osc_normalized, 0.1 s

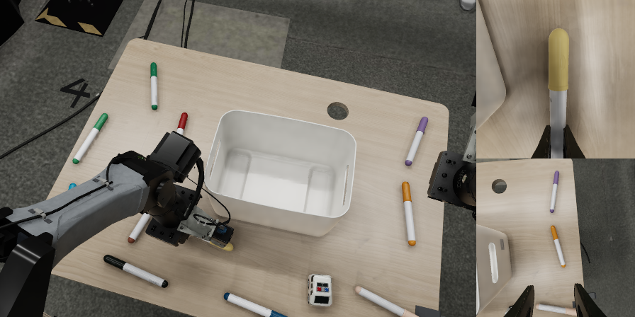R 396 -280 227, 46 -3 -89, -6 -100 0, 41. L 274 121 27, 3 -24 -97, -99 15 -6, 13. Camera 61 -35 807, 44 12 -89, 27 -96 0

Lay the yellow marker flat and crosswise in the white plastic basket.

[0.139, -0.003, -0.105, -0.002, 0.013, -0.030, 0.13, -0.039, 0.010, 0.137, -0.061, -0.059, 0.054, 1.00]
